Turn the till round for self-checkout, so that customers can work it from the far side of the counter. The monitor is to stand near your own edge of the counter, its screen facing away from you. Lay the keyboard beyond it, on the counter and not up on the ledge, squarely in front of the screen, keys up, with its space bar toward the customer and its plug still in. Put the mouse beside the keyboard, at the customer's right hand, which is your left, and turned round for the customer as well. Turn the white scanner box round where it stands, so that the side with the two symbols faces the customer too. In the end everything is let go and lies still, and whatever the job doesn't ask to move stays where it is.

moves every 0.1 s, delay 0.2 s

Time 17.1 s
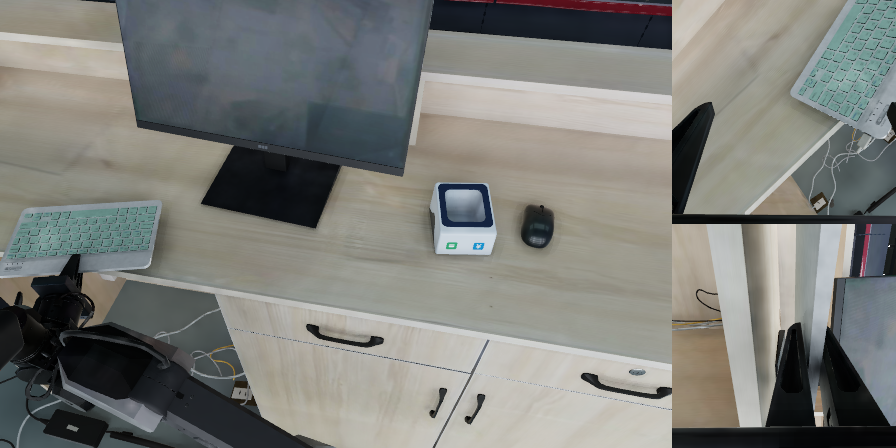C550 R390667369493499600500400499007 L353630363551539577562545436105

R499512498500503499494 L498499498498496498500
R499512498 L498500497497497498500
R499513498500503500494 L498501498497496498500
R499513498500503500494 L497500499497496498500
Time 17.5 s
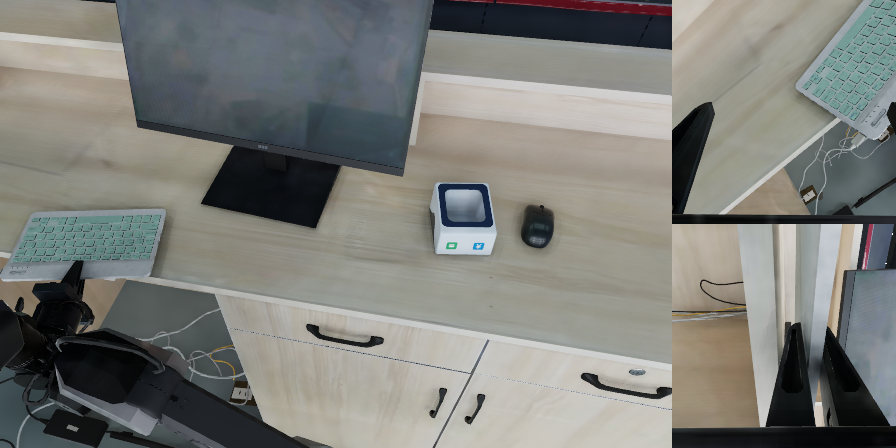C550 R390670369497500600500400500007 L352629363548540578566542438105

R498509499500501499540
R498507499499500499540
R499504499499500499533
R500505499500500498513
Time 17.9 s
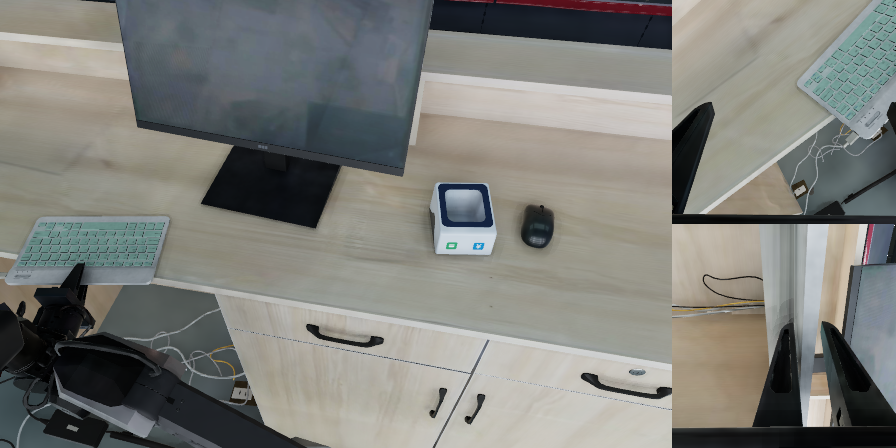C550 R390672369500499600501400499035 L351630362546541578569539439105

R500505499
R500506499
R500506499
R500505499
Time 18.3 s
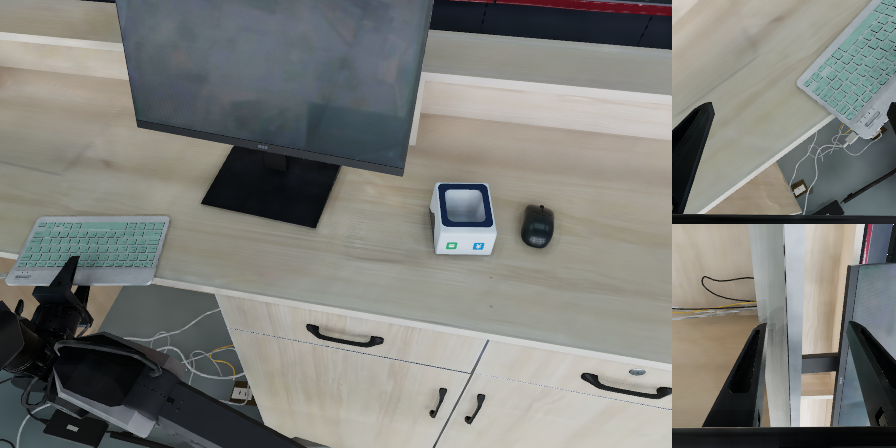C550 R390672369500499600501400499047 L351630362546542578569538439105

R500503499
hold
hold
hold
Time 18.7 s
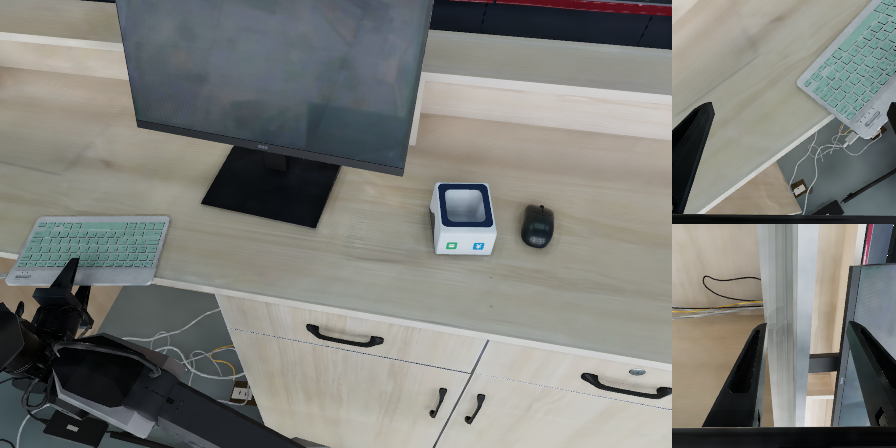C550 R390672369500499600501400499047 L351630362546542578569538439105

hold
R503499486499500501500
R507497471
R506491462499499502500
R514481472497499507500
R525475484496499510500
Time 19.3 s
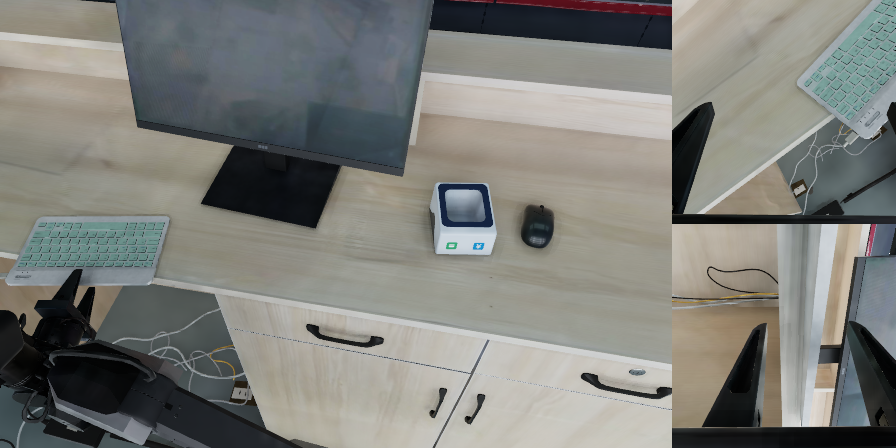C550 R392674362501501600500400501047 L351630362546542578569538439105

R532470491496500510500
R534468495495501510500
R535469496495501510500
R536468497495501510500
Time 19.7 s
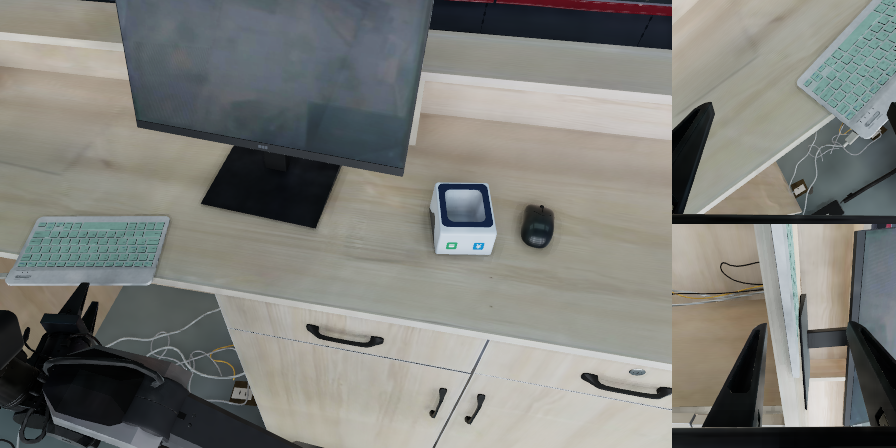C550 R400669354499507600511401507047 L351630362546542578569538439105

R537470497495501511500
R537471498495502511500
R538473498495502511500
R538475499495502511500
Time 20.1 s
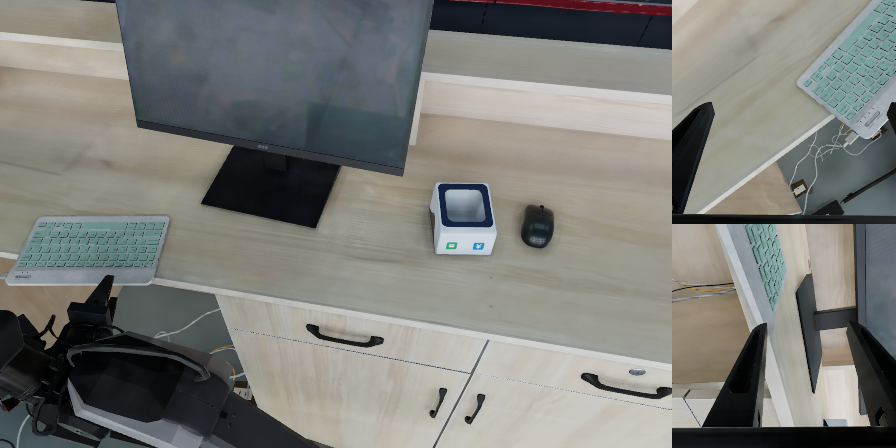C550 R413662352499514599523404514047 L351630362546542578569538439105

R540477500495503511500
R540478501495503511500
R541480502496504510537
R542482503496504511537
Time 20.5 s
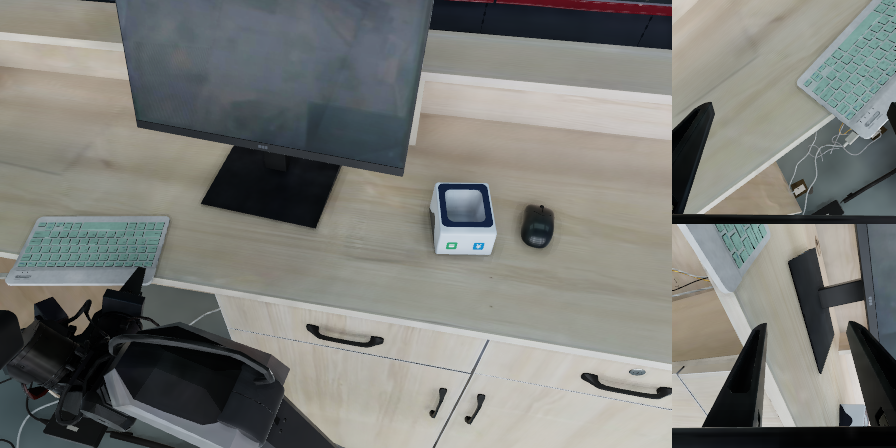C550 R426655352499522598535409521047 L351630362546542578569538439105

R542485503495504511524
R543487504496505511506
R543488506496506510500
R543490506496506510500
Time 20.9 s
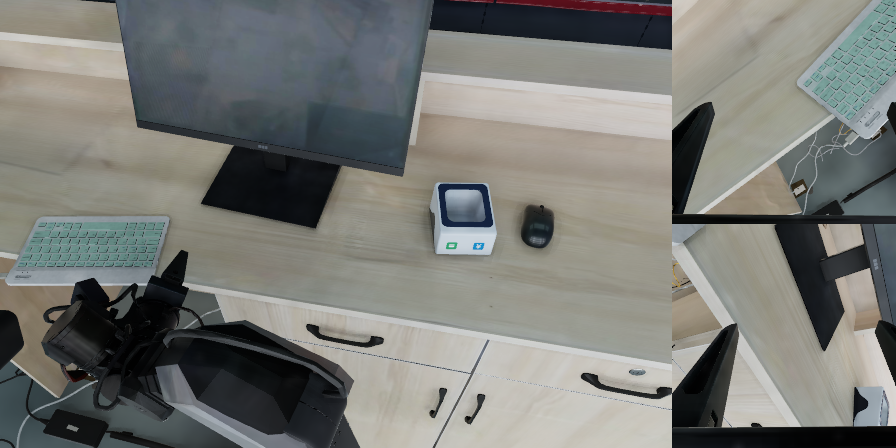C550 R440651352500529596547416525084 L351630362546542578569538439105

R543492507497506510500
R544493508497507510500
R544494509497507510500
R544493509498507510500 L505505498499497499500
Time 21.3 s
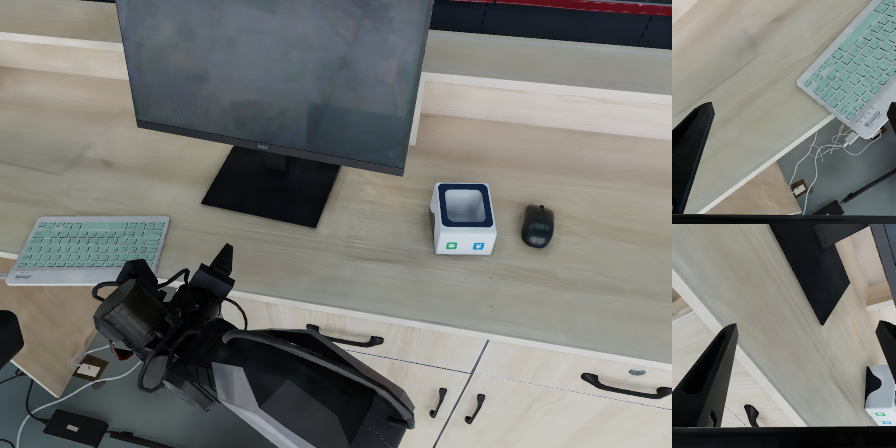C550 R455650354502535594558423527084 L351630362546542578569538439105

R544494508498508510500 L510510497498494498500
R544493507498508510500 L515513495498495498500
R544492507498507509500 L516514495498496497500
R545493507498508509500 L515514495498496497500
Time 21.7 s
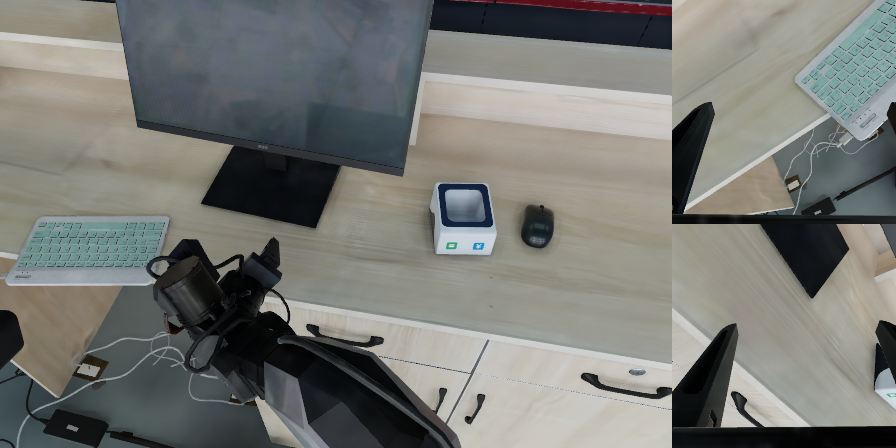C550 R470649358504540592568432527084 L353632362542543580574535443105

R545493507498508509500 L515514494498495498500
R544493507497508508500 L515514495498495498500
R545493507498509508500 L516514495498496497500
R545492507498509508500 L515515495498496497500
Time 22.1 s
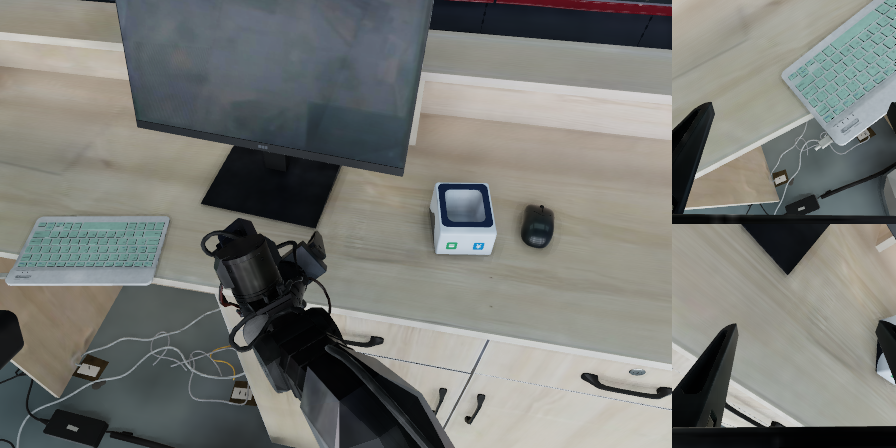C550 R484649360506545589577441525084 L358636360536543583580531449105

R545491507499509508500 L515514494498496498500
R545491506499509508500 L515514494498495498500
R545493506498509508500 L515514495498495498500
R545493507498509507500 L516515495498496498500
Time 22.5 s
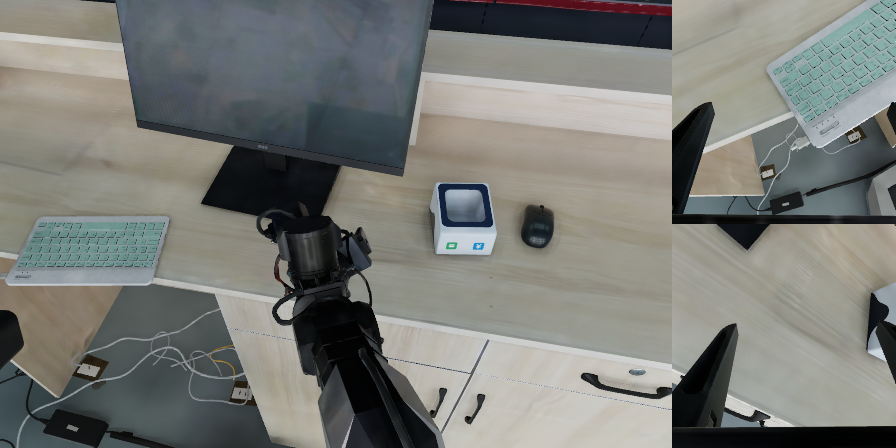C550 R499648363508550586585451521084 L363641359531544584586526455105

R545494507498510507500 L516515495498496497500
R544497507497510507500 L515515495498496497500
R544499508497509507500 L515516495498496498500
R544500508497509508500 L515516496498495498500
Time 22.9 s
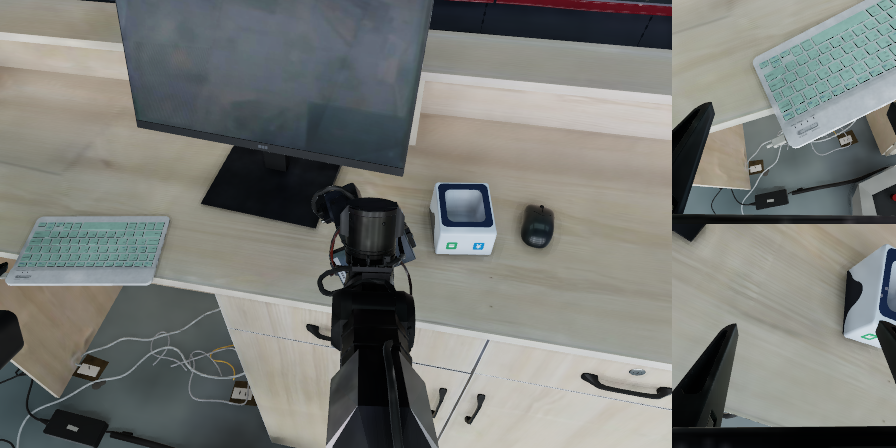C550 R514645365511554584591460514084 L367645357525544586590521463105

R544501508496510508500 L515516496497495498500
R544502508496510508500 L515516495497496498500
R543504509496509508500 L515515495498496498500
R544506508496509508500 L515515495498495498500
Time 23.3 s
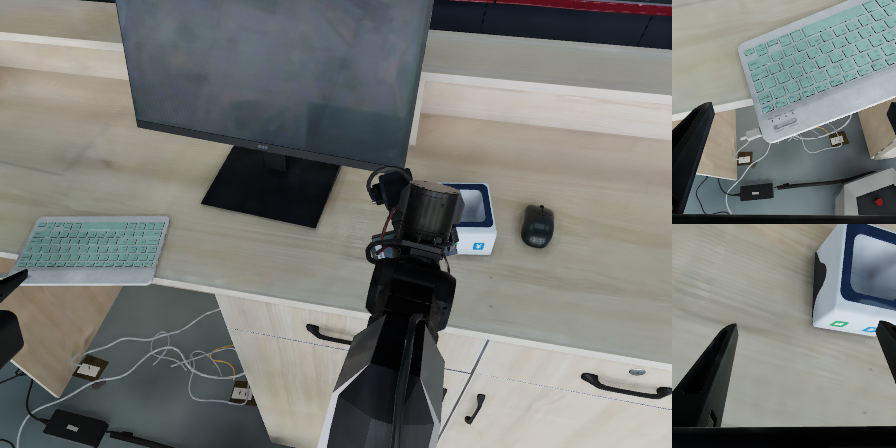C550 R529645368513558580595470506084 L372650356519545587594516470105

R543508509496510508500 L515516495498495498500
R542510509496510508500 L515516496498495498500
R541511510496510509500 L514516496498495498500
R541512510496510509500 L515515496498495498500
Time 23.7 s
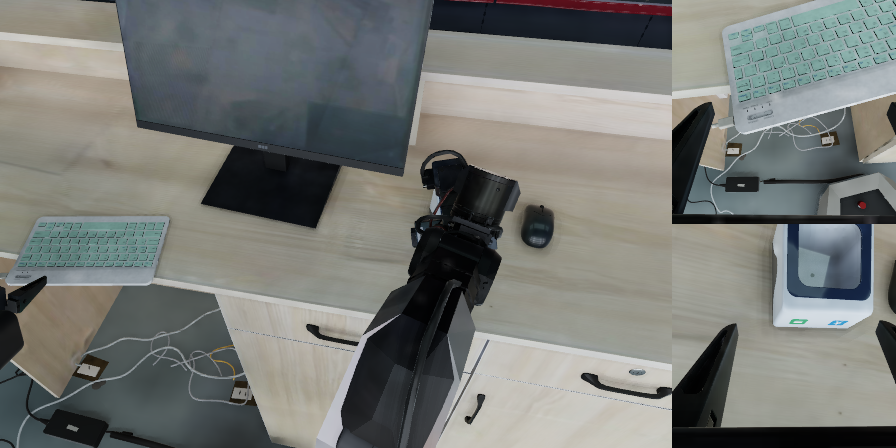C550 R544646371516563576598480497084 L377655354514546588597512479105

R541513510496510508500 L515515495498495498500
R540514509496510508500 L515515495498496498500
R540514509497510509500 L515514496499496498500
R540515510497510509500 L514514496499495498500
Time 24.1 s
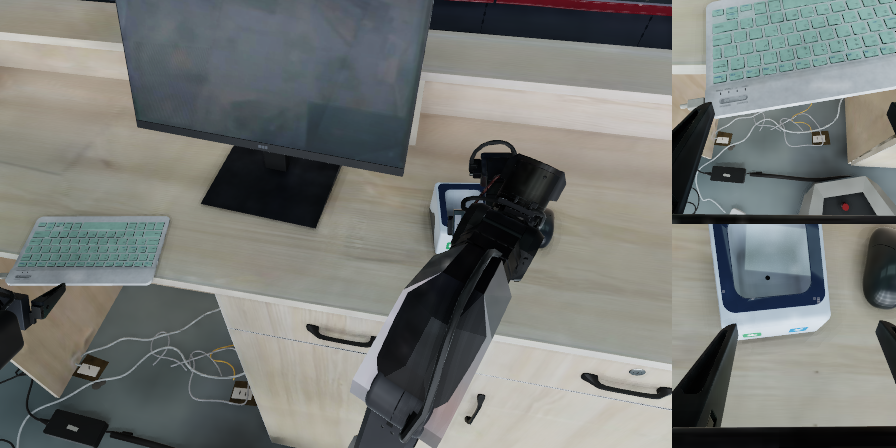C550 R558650375518568571598490485084 L382660353508547588599506487105

R538515509497509508500 L513513496498495498500
R526512506497506505500 L509509497
R522509504498505504500 L508507498499498500500
R520505504498505504500 L507507498500497499500
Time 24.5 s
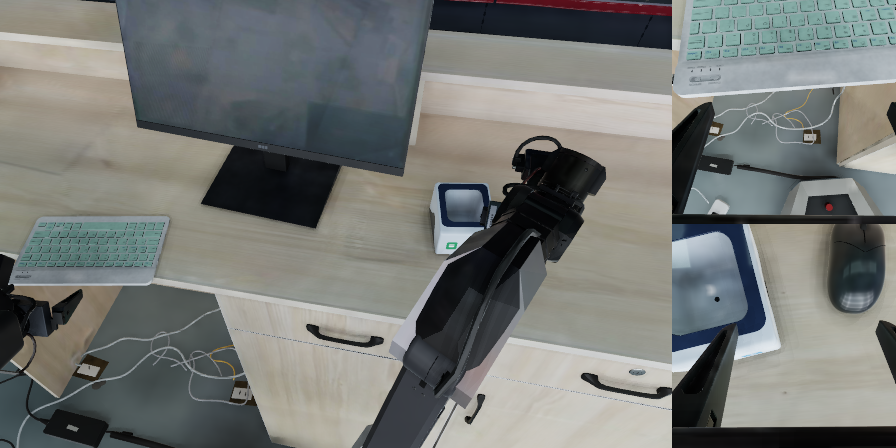C550 R571654379518572567597499475084 L387664352504549587600502494105

R521503503499505504500 L508507498
R518505503499505504500 L506507498499499500500
R515505502499504503500 L505505499499498499500
R512503502499503502500 L504504499
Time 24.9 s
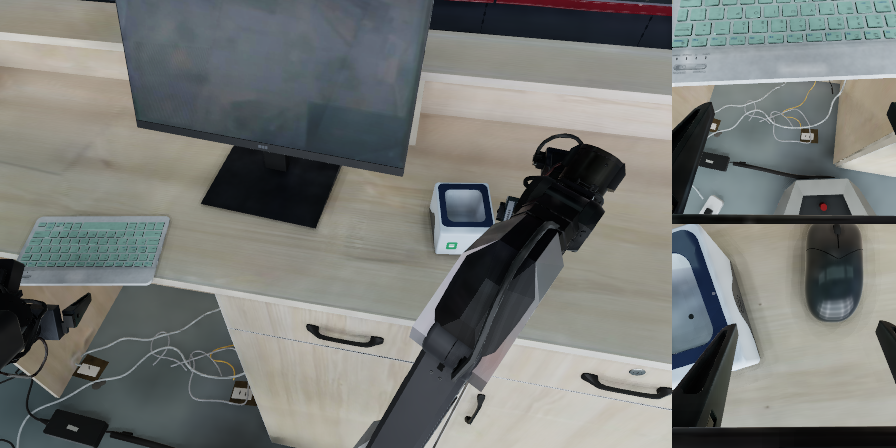C550 R578655381519575564595503469084 L389666351502549587600501498105

R511502501499503502500 L504504499
R510502501500503502500 L503503499500499500500
R510502500500503502500 L503503499
R510502500499502502500 L503504499500499500500
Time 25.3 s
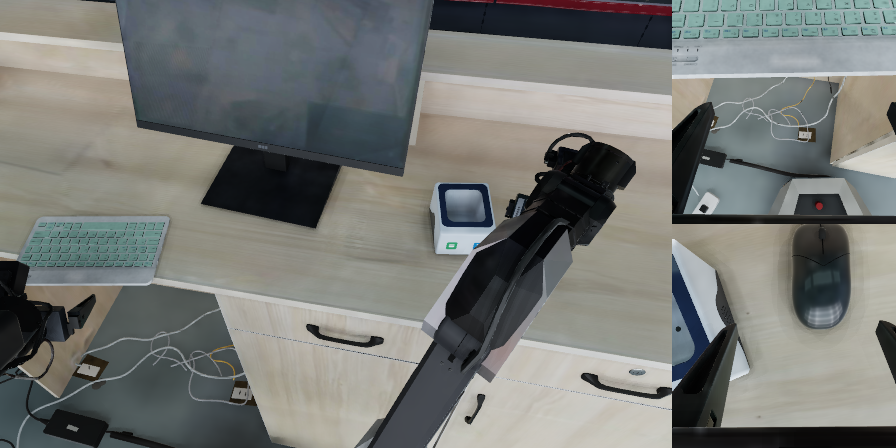C550 R582656382519576563594505466084 L390668351500549587600499500105

R507501500 L502503499
R505501499 L501502499
R503500498
R503499498
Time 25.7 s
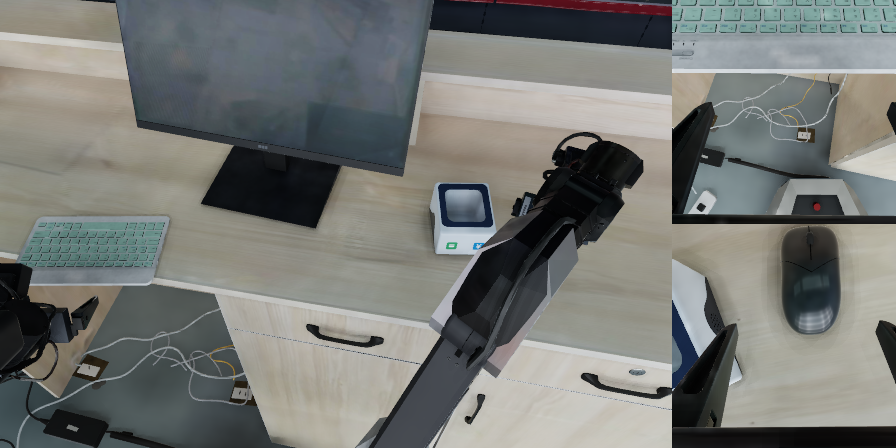C550 R584657382518577561593506465084 L391668351499549587600499501105

R503499498
R502499498
R502499499
hold
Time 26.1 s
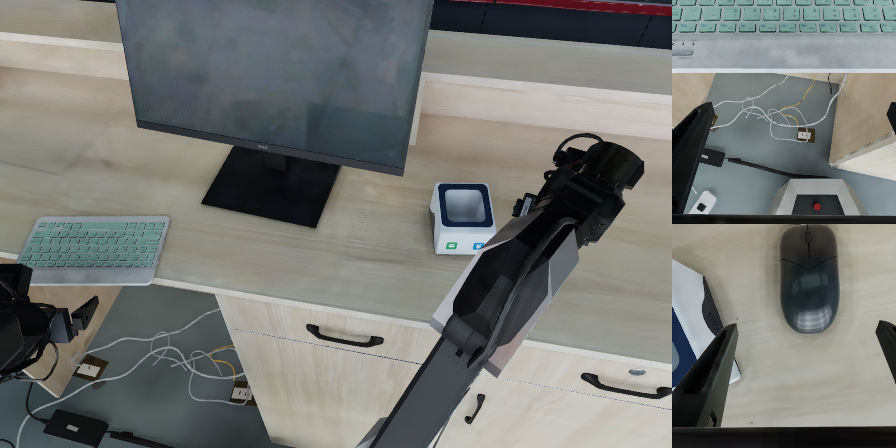C550 R584657382518577561593506464084 L391668350499549587600499501105

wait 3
R504511509500500498500 L501504506
R509523517499499497500 L500509512
R509528520499498498500 L499510514
R505532520 L497511514
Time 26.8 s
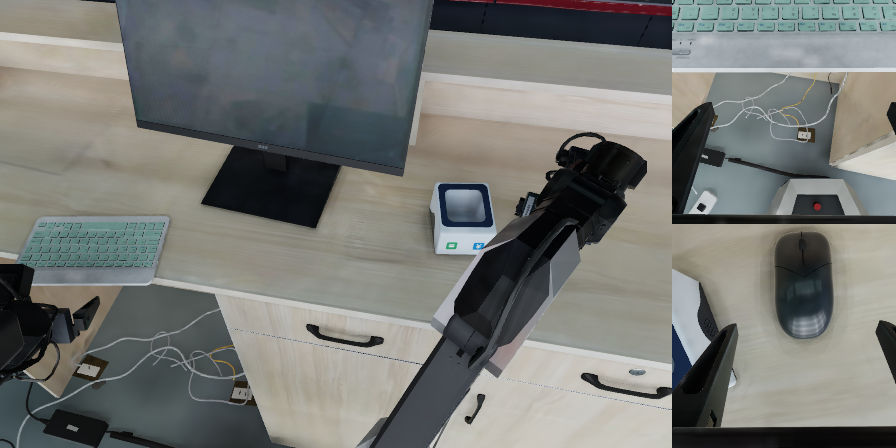C550 R587658384521575562593504463084 L392669352500548587600499501105

R504529521 L498511514
R503524519 L496508517
R502522517 L494505520499500501500
R501513511499499500460 L493501527499501500500
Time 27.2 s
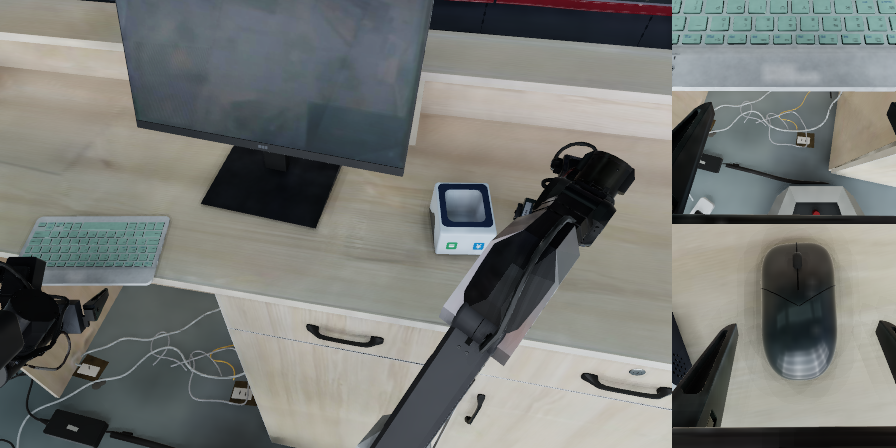C550 R589668390520576562594504465084 L392672357500549587600499501105

R499506506499499499460 L493500532
R499501503500500499460 L491500537500501499500
R498500502500500500460 L491501539500502500500
R498498502500500499460 L490501540
